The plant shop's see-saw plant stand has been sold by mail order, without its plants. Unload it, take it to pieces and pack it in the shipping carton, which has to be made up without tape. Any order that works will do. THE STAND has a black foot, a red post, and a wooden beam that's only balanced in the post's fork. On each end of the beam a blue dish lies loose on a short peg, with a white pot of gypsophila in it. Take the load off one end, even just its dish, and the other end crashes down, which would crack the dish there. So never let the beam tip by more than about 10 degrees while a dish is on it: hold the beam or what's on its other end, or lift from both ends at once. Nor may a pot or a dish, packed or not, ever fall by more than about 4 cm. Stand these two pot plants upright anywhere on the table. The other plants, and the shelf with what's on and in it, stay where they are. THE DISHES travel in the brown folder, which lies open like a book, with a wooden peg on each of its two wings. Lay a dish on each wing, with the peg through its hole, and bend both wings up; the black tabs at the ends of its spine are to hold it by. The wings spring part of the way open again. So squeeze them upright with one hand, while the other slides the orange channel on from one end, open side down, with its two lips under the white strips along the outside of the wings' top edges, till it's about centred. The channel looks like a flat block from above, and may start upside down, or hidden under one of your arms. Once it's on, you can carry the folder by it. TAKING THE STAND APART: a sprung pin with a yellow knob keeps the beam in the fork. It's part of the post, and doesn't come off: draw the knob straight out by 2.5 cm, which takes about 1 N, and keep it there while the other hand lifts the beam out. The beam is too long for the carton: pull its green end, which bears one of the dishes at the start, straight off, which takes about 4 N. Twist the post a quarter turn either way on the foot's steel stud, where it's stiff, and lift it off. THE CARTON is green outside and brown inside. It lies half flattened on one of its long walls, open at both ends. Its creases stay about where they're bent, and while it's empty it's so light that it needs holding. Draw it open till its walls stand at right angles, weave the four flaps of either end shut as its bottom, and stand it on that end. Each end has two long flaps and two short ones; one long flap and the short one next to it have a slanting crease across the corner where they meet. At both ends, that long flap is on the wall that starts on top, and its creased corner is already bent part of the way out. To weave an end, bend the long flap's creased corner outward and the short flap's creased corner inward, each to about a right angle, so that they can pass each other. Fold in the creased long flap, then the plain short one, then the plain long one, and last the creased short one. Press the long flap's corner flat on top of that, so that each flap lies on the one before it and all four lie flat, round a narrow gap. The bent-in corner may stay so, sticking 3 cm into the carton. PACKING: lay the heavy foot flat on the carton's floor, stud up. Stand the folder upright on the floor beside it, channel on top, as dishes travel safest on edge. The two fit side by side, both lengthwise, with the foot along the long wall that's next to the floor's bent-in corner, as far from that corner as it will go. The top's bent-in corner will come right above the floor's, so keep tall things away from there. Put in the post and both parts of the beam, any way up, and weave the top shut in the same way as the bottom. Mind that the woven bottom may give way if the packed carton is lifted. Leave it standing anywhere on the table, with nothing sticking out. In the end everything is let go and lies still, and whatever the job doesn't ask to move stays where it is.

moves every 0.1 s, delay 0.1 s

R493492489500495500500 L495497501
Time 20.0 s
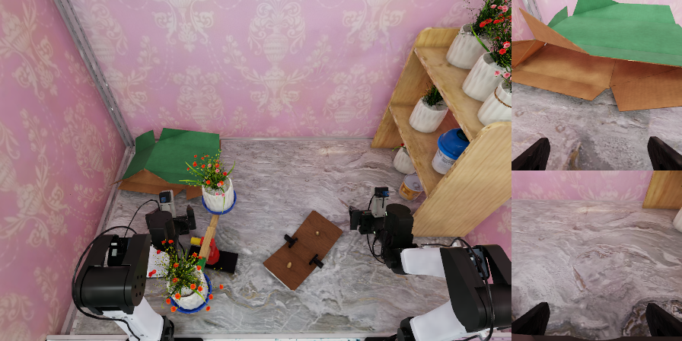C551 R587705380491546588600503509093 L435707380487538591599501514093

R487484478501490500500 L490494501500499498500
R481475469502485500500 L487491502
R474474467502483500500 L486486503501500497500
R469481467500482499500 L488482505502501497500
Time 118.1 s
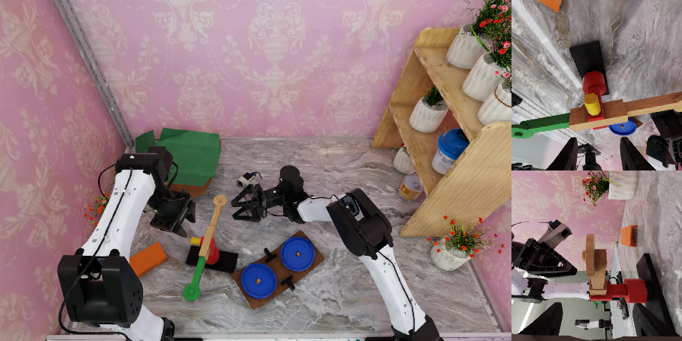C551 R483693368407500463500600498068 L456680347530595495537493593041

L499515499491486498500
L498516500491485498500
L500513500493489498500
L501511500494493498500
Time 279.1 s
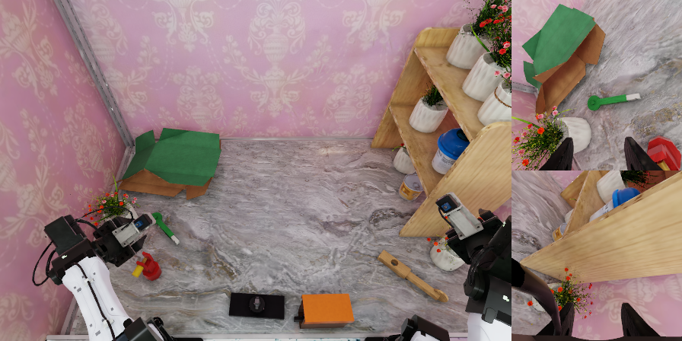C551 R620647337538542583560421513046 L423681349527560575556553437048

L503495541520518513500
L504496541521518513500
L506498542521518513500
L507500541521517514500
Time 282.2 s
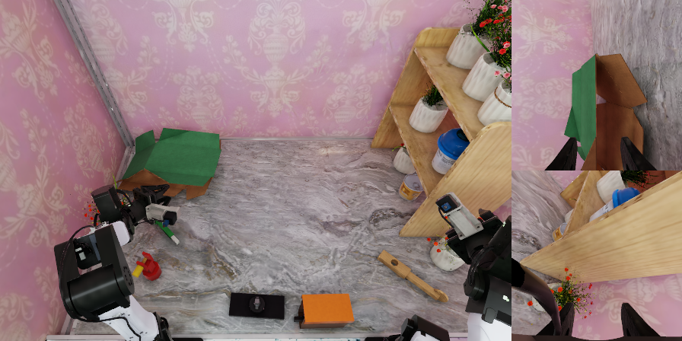C551 R620647337538542583560421513046 L434692385555531577495594465042

hold
hold
hold
L505500507
L510500513
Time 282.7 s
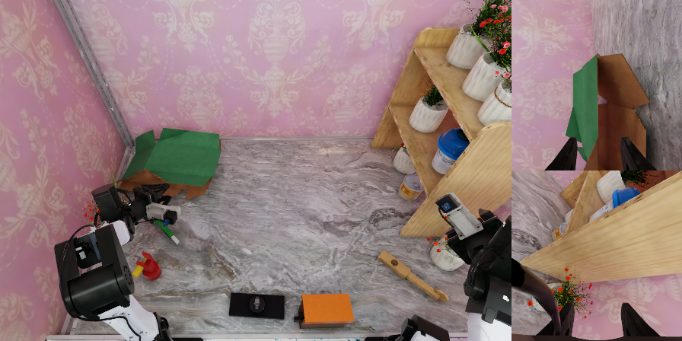C551 R620647337538542583560421513046 L434691386555531577495594466042

L513502517
L511503519
L507504518499497500500
L505505518500496500500
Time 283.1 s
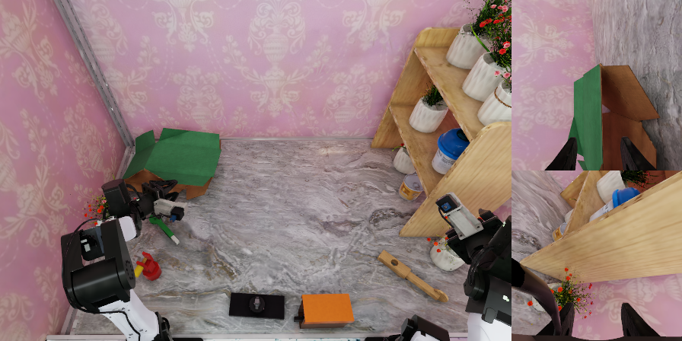C551 R620647337538542583560421513046 L440692391558530575494594467042

L505505517500496500500
L505506517499496500500
L502503513499496500500
L500502512500496500500
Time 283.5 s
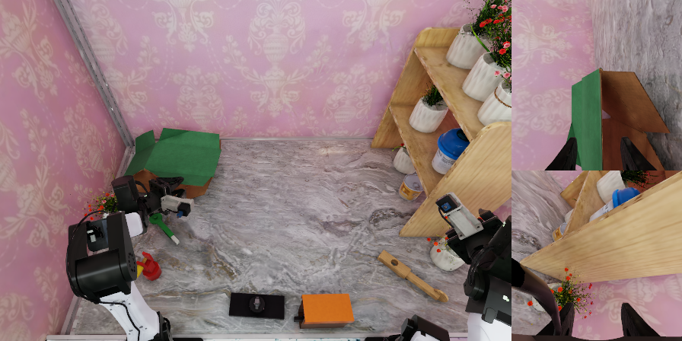C551 R620647337538542583560421513046 L443694394559530575494594466042

L500504511500496500500
L501505511500496500500
L500504509499496501500
L499503508500496501500
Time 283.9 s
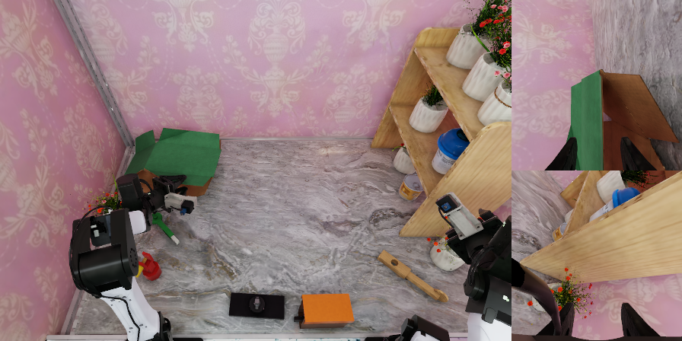C551 R620647337538542583560421513046 L445695397558530575495594466042

L499504508500496501500
L500506509499497500500
L500507508499497500500
L498504506499497500500
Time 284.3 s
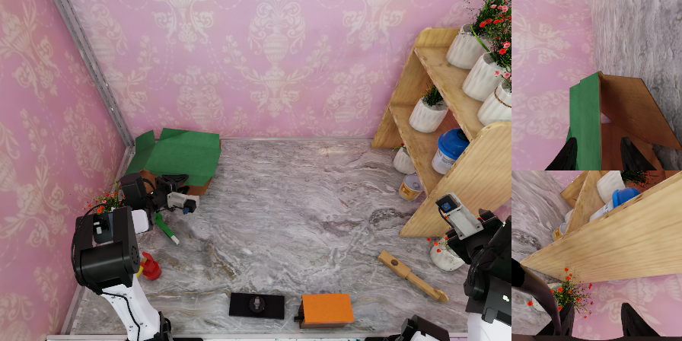C551 R620647337538542583560421513046 L446697399558530576494594466042

L497502504500496500500
L496501504500497500500
L497501503500497500500
L497502502499497500500
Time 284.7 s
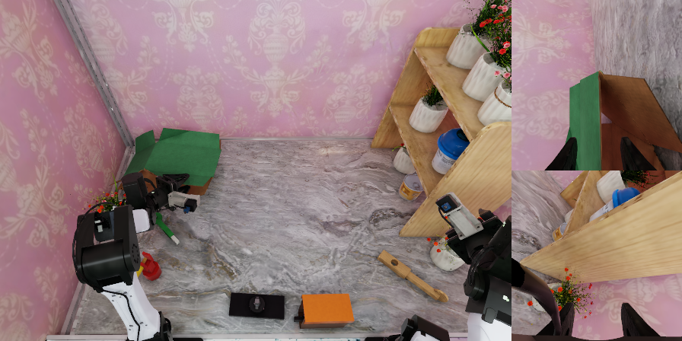C551 R620647337538542583560421513046 L446696399558530576495594467042

L497502502499497500500
L497502502499497500500
L497502502499497500500
L497502502499497500500
L497502502499497500500
L497502502
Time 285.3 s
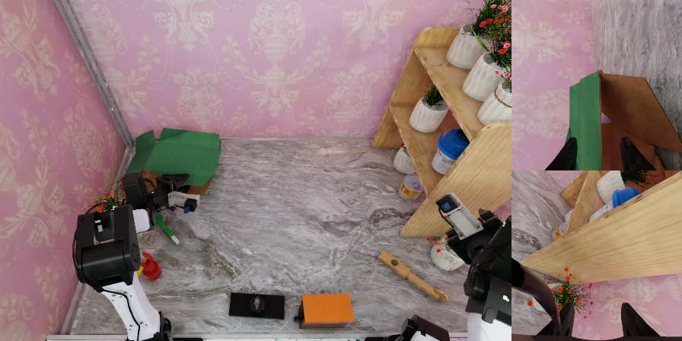C551 R620647337538542583560421513046 L446696399557530576495594467042

L498502501
L499502500
hold
hold
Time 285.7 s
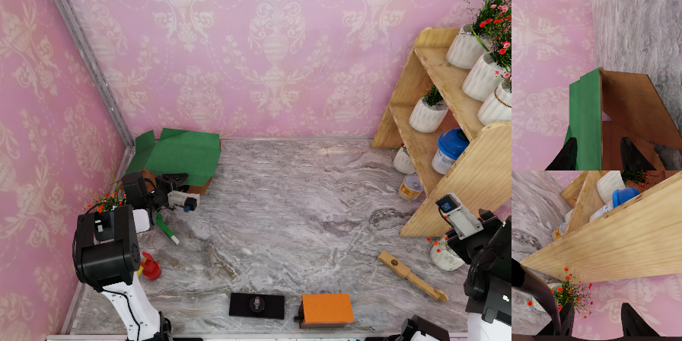C551 R620647337538542583560421513046 L445697400556530577495594467042

hold
L500502499
L500502499
L500502499
L500502499
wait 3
L500501499500500500460
L500501499500500500460
L500501499499500500481
L500501499
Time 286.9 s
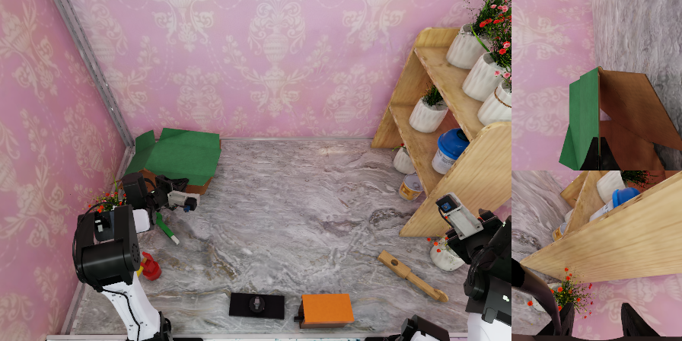C551 R620647337538542583560421513046 L445697400556530577495594467003

hold
hold
hold
hold
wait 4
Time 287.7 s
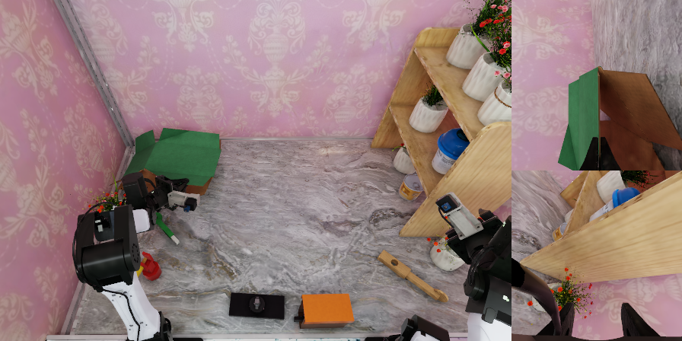C551 R620647337538542583560421513046 L445697400556531577495594466003

L515499500
L530497500
L534496500
L538492500
L536486502503497499498
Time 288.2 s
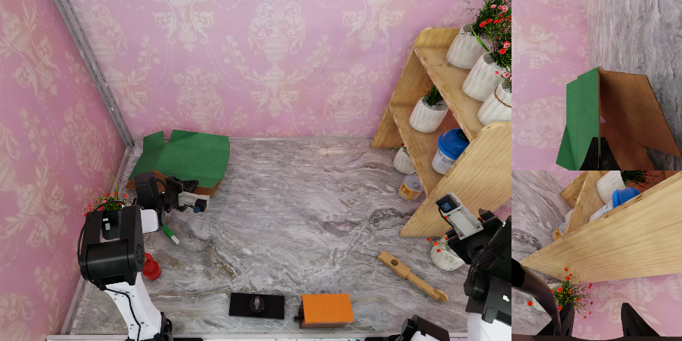C551 R620647337538542583560421513046 L454699399557534575494593463003

L530483503504497499498
L533481503505497499498
L533480504506496499498
L528479504507496499498
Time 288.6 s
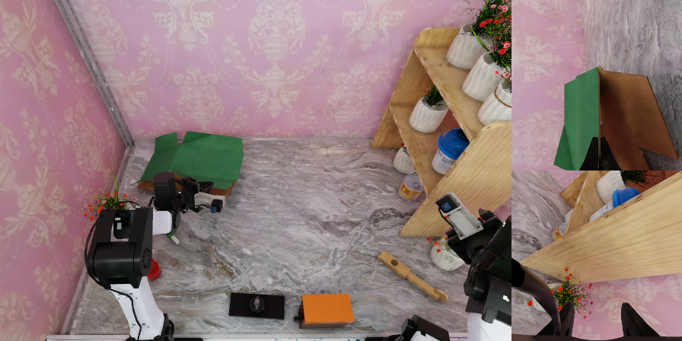C551 R620647337538542583560421513046 L467700399556536574494591460003

L532479505507496499498
L532478506508495499498
L528477507508495499498
L532477507508495499498
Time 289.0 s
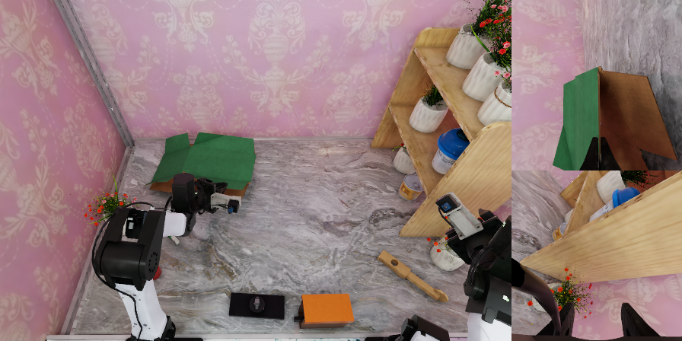C551 R620647337538542583560421513046 L478700398556537574493591459003

L533477509509494498498
L528477510509495498498
L533476511509495497498
L534477514509494497498
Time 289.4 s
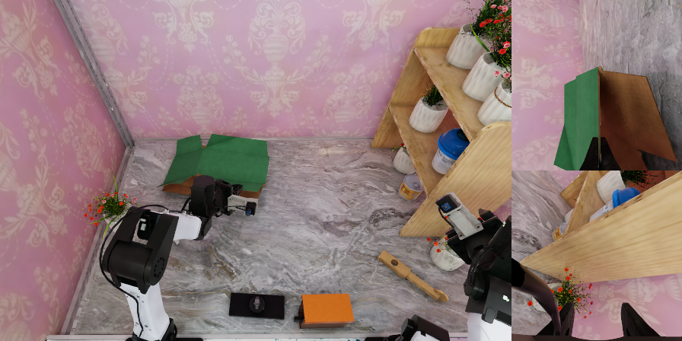C551 R620647337538542583560421513046 L491700396554538575493591459003

L529478514509494497498
L534479512508494497498
L535479512508493497498
L530479513508493497498
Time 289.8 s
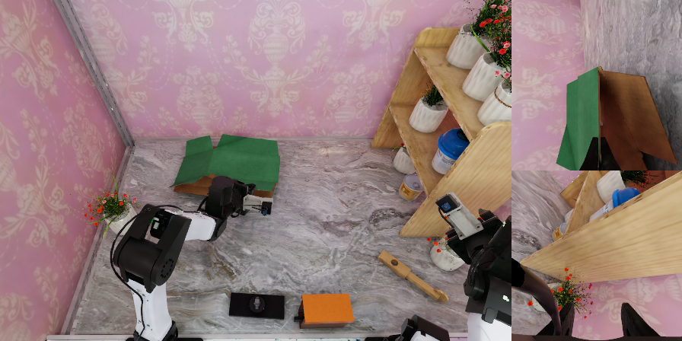C551 R620647337538542583560421513046 L501700397552538577493591460003

L534481510507493497498
L534482510507492497498
L530483511506492497498
L534483509506492497498
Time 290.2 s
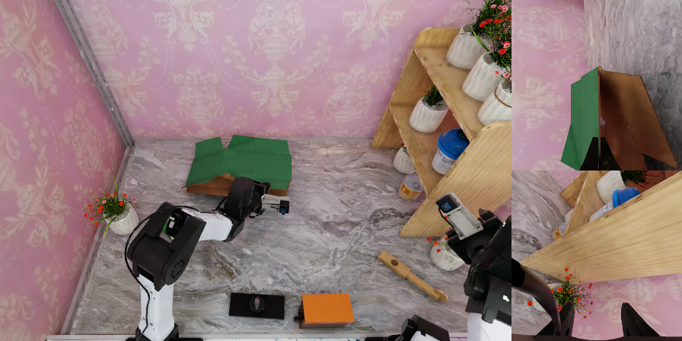C551 R620647337538542583560421513046 L513699397549536579494592461003

L534484509505491497498
L530484509505492496498
L533485507505491496498
L534486507505490496498
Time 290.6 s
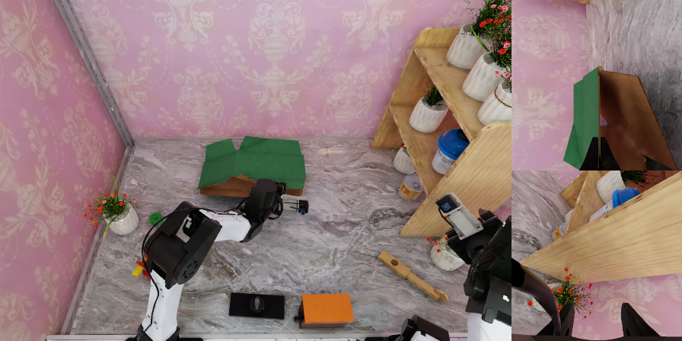C551 R620647337538542583560421513046 L525698397546536581495592462003

L530486508505490497498
L533486506504490497498
L534487505504489497498
L529487507504489496498
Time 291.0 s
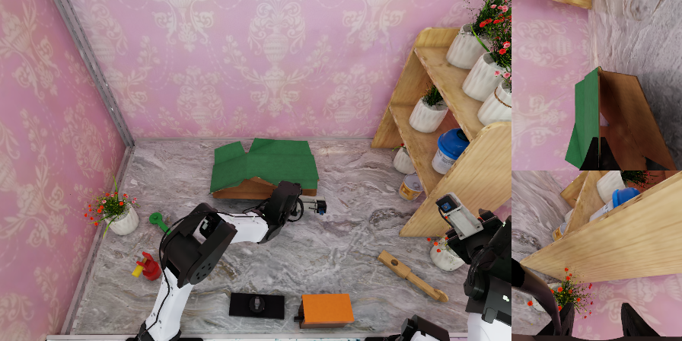C551 R620647337538542583560421513046 L536698396541535584497593463003

L532489504504488496498
L533490504503487497498
L528489505503488497498
L530490502503487497498
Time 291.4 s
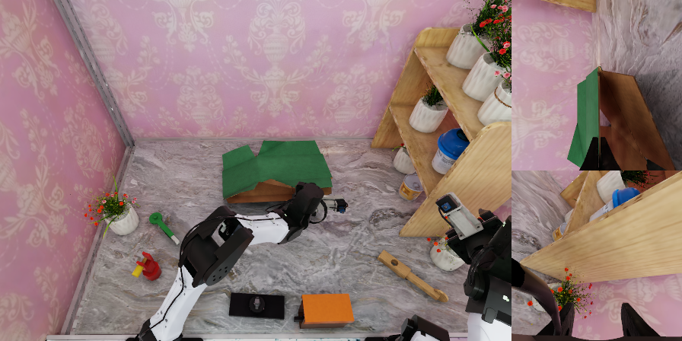C551 R620647337538542583560421513046 L548697396534534588500593464003

L527491502503485497498
L526492504503484497498
L515494503503488498498
L510496502502488498498
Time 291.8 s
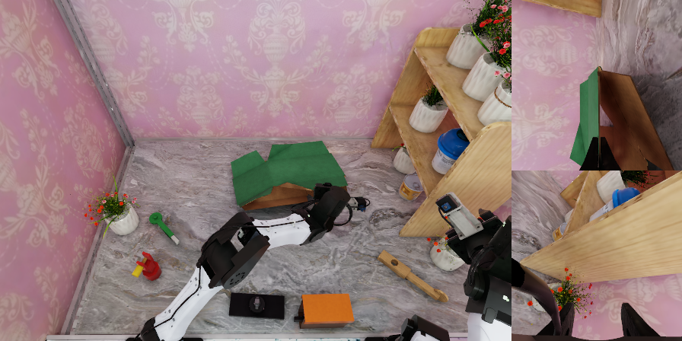C551 R620647337538542583560421513046 L560697395526533591504593465003

L507497503502488498498
L509496504502488498498
L510497501502490498498
L509497499502491498498
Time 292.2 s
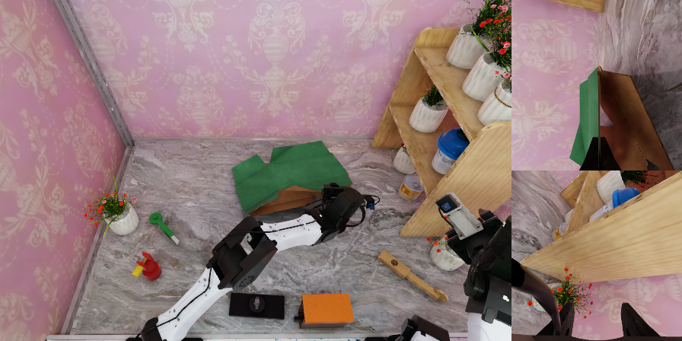C551 R620647337538542583560421513046 L564697395517533593507593465003

L508497500502492498498
L507498501502492498498
L507498501502492498498
L507498500502493498498
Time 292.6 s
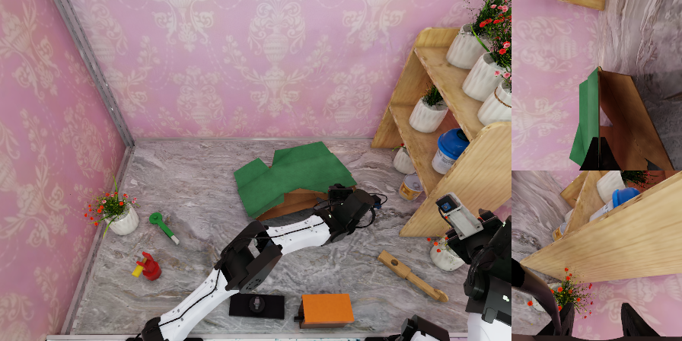C551 R620647337538542583560421513046 L566697395512533594509593466003

L504498499502495498498
L502498500502496499498
L500497501503497498498
L500496502503497498498
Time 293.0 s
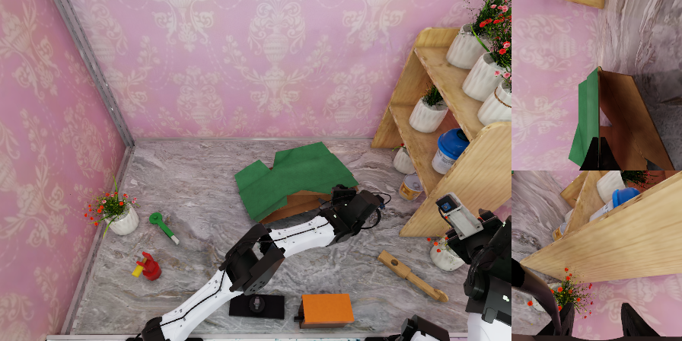C551 R620647337538542583560421513046 L568698395510534594509593466003

L500496502503497498498
L500496502503497498498
L500496502503497498498
L500496502503497498498
L500496502503497498498
L501496502503497498498
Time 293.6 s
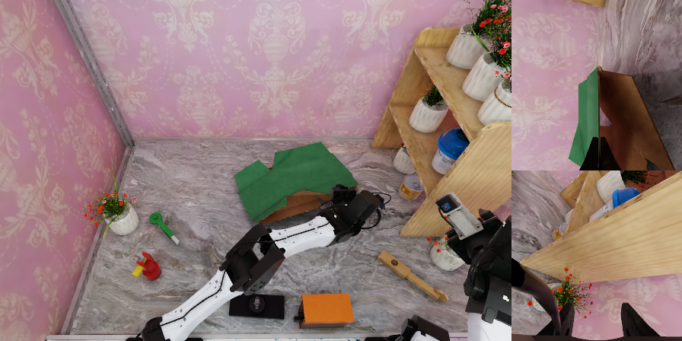C551 R620647337538542583560421513046 L568698395509533594509594466003

L501495502502498497498
L501495501502499497498
L501495501
L501495501
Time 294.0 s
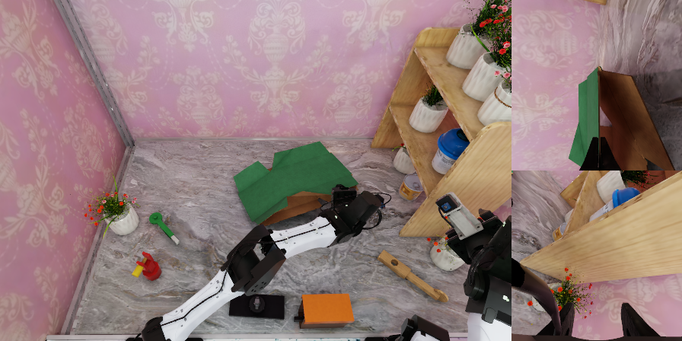C551 R620647337538542583560421513046 L567698395507532594510594467003

L501496501
L501495501
L501495501
L501496501
L501495501
L501495501
L501495501
L501496501
L501496501
L501496501
L501497500
L501497500
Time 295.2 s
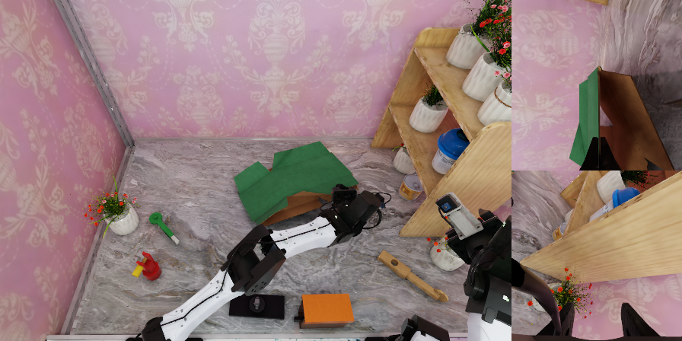C551 R620647337538542583560421513046 L568697395507532595511594468003

L501503502
L502508503
L502514504
L503520504
L502517503500501500514
L502512503499501500514
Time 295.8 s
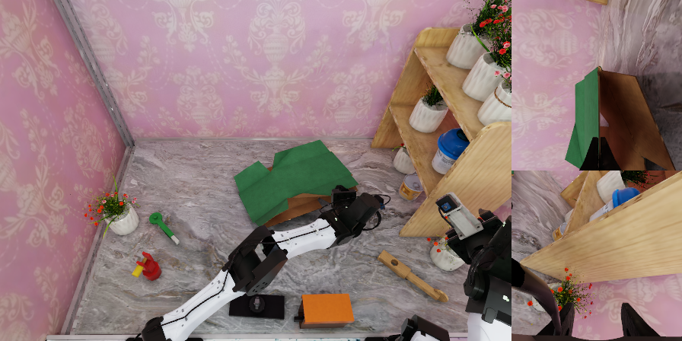C551 R620647337538542583560421513046 L568702396507531595512594469005

L501504503500501500528
L501499503500501499518
L501499503500501499510
L501499503
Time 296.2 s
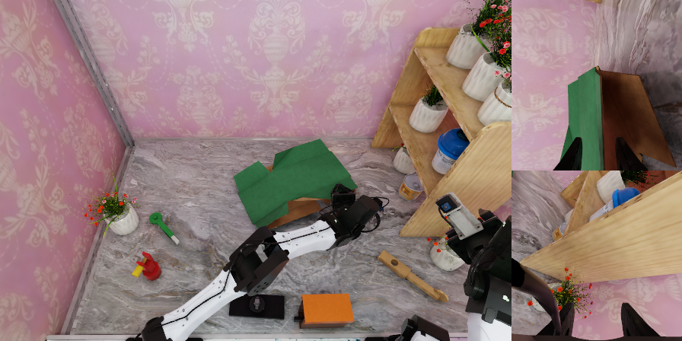C551 R620647337538542583560421513046 L568703396507531595511594468033

L501499503
L501499503
L500495491
L500491478
L498488466
L498474457500500497500
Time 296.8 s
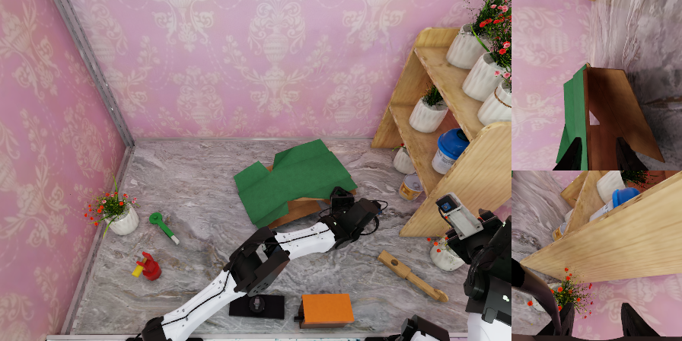C551 R620647337538542583560421513046 L567707393506533594508594467033

L498458459499498490500
L494454464497495485500
L486459473493491481500
L478468479489488480500
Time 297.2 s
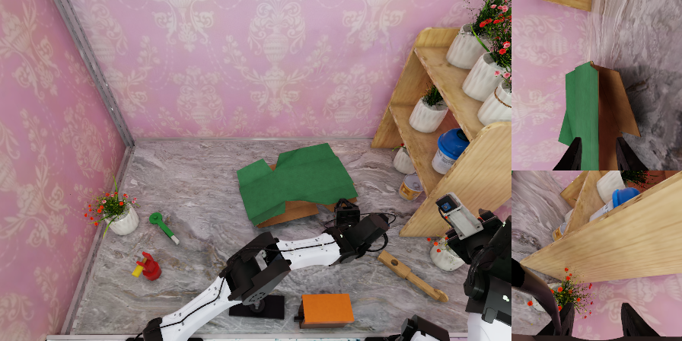C551 R620647337538542583560421513046 L569700379508535593516592464033

L472477482486487480500
L470482482484487480500
L470482483483488478500
L468482484483489477500
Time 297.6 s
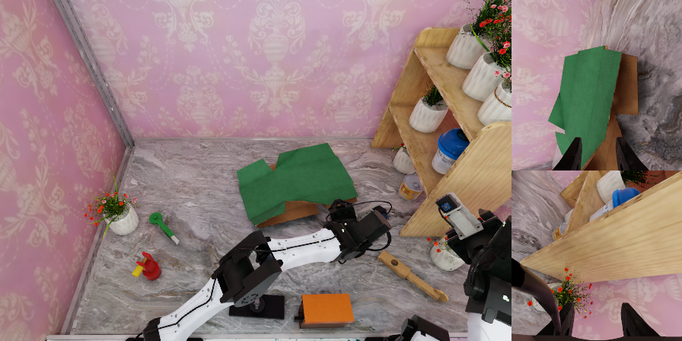C551 R620647337538542583560421513046 L562696375504546589538582456033

L466484485483489477500
L463488488482488478500
L462491492482488478500
L461493492482488478500
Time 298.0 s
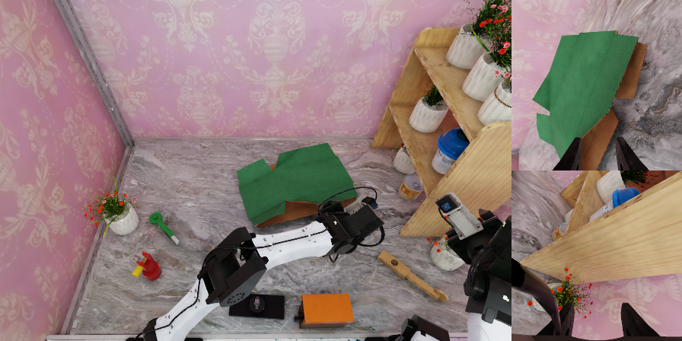C551 R620647337538542583560421513046 L554693372506557582559564451033

L461495492482489478500
L462494492482489477500
R490509508501495498500 L466494493484490478495
R480517516501490495500 L469494493485491480495
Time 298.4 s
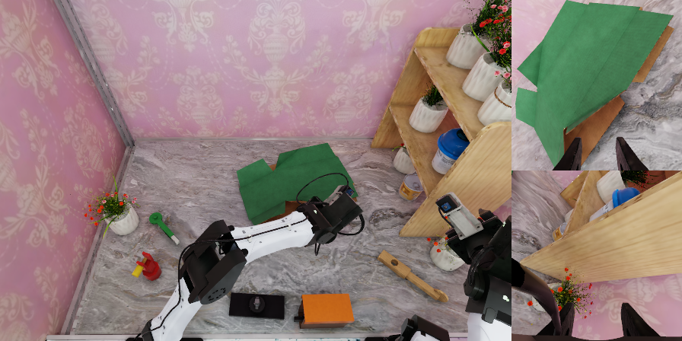C551 R620647337538542583560421513046 L544693372508567574573546450032

R476522519502487494500 L474495493487493482500
R477520520503487492500 L476496494488494483478
R480516521505488490500 L476496495488494483478
R480514522505488490500 L477495496489494483490
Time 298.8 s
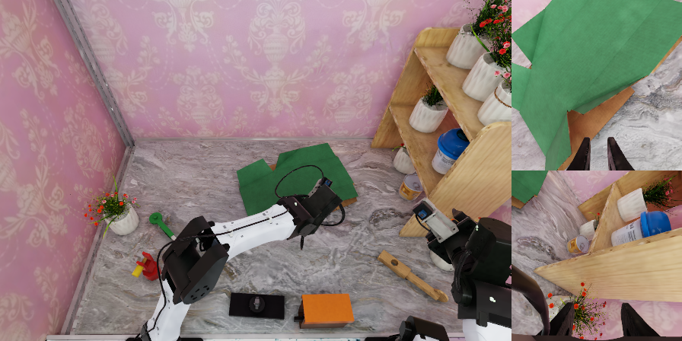C551 R611657343525542587553419524046 L534695372513575565584526453005

R477514524506487490500 L477494497489493482495
R478513525506487489500 L477494496489494482500
R477513525506487490500 L478494496490494483500
R477514526506486490500 L478496496490494483500
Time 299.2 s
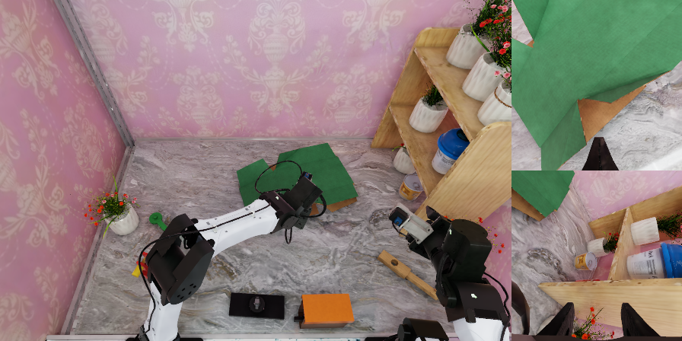C551 R602665350513539591542414531046 L526696373519579558591509459000

R476515527506486490500 L478497496490494482500
R475515525506485490500 L479497496490495482500
R473514526507484490500 L479497497490494482500
R472513526508483490500 L481496497490494482500
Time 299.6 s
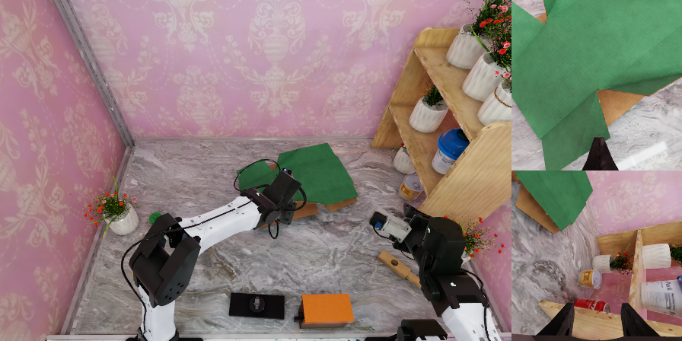C551 R596673356505538592531412535046 L519698374524581553594494465000

R470511525508483491500 L482496496490495483500
R468511525508482492500 L482497496490495482500
R467510526508481492500 L482498496490495482500
R468510524508482492500 L483499495490496483500
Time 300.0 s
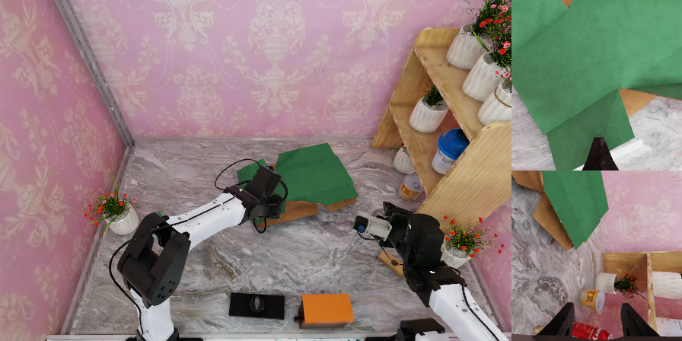C551 R587683365492539592516410540046 L511700376532582546594476476000

R467509524509481492500 L485499495490496482500
R465510524509480492500 L485499495490496482500
R467510523509480492500 L487498494491496482500
R466511522509480492500 L487498494491495482500
